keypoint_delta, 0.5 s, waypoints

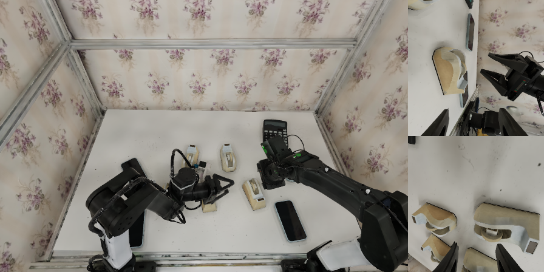R 224 760 434, -14 92 37, 25 39 -89, 44. L 94 763 393, 93 24 27, 24 -97 2, 58. Camera 870, 1 77 64, 100 -1 0

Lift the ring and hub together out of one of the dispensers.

R497496500501504495501501494 L530486507494449480530445482
